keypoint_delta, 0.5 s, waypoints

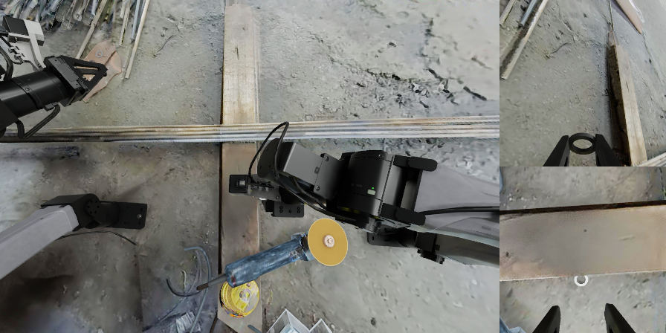R 25 447 19, -45 89 -2, 3 4 100, 40. L -351 397 285, 41 56 72, 80 -60 2, 24. Camera 564, -2 99 17, 100 3 0

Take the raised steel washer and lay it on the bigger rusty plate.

R511543497516509503516505512 L455510553448575461454540461
